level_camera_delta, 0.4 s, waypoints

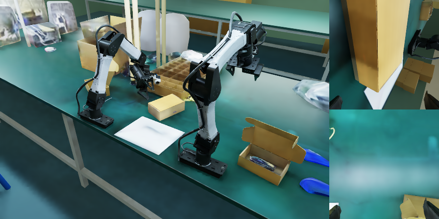R 340 463 972, 26 88 40, 85 -1 -53, 92. L -86 693 1227, 50 52 -69, 33 -85 -40, 92. Camera 785, 0 55 84, 100 0 0

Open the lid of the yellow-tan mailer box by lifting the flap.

L509512489494500494500
